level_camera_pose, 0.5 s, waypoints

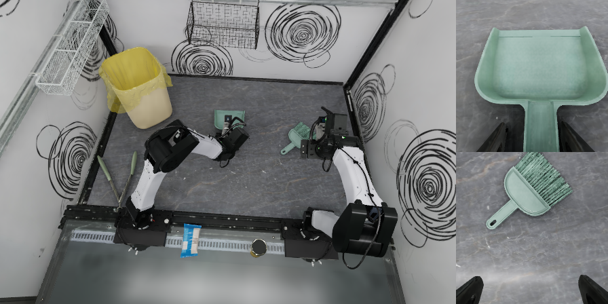R 331 805 444, 3 91 42, 100 0 -6, 92. L 2 931 593, -1 61 79, 100 4 -2, 50. Camera 945, 1 88 48, 100 -1 0
R583701361503591542600500494092 L501733398499561579600504498050

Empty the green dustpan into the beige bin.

R583701361503591542600500494093 L490711425487550586599502514050
